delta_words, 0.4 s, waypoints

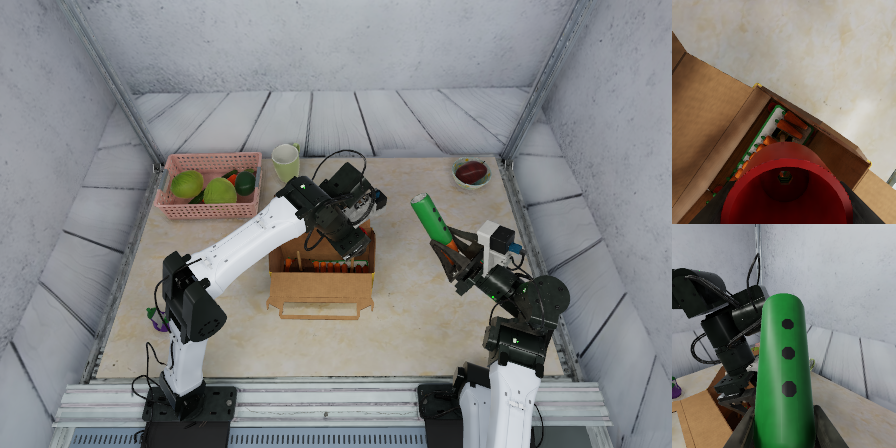R 180 586 356, -72 -11 68, 69 0 73, 34. L 25 736 443, 34 92 21, 56 -2 -83, 62. Camera 950, -1 83 55, 100 2 0

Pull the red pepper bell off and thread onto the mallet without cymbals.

R right 0 close 34 L right 2 down 6 away 2 tipaway 1 ccw 1 tipright 1 close 41
